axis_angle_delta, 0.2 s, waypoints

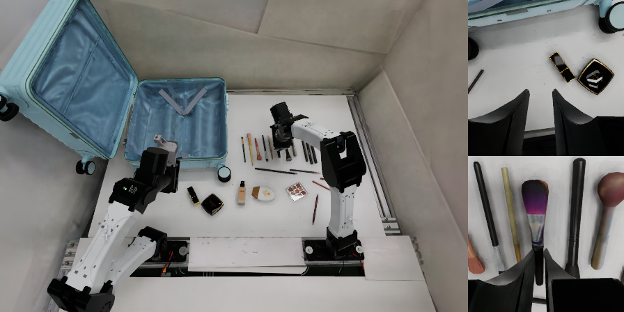R 423 -152 31, 40 3 -92, 7 -100 0, 11. L 198 249 188, 65 -11 -75, -17 -98 0, 28. Camera -168 40 965, 51 0 -86, -1 -100 0

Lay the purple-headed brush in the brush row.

right position: 1.0 -0.3 -0.3; rotation: -0.03 -0.88 -0.48 2.1; gripper: 0.0
left position: 0.0 0.0 0.0; rotation: 0.09 0.26 0.96 0.1; gripper: 2.8
